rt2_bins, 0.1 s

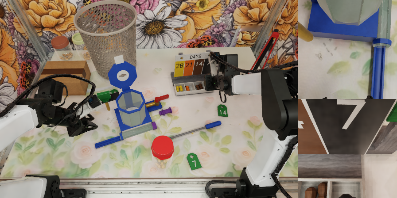R 465 -272 67, 71 8 -70, 12 -99 1, 13. L 241 204 98, 29 -51 -81, -90 -43 -5, 39. Camera -123 -23 721, 60 3 -80, 0 -100 -3

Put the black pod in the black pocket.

0 126 128 124 128 130 128 227 122 125 119 129 130 124 149
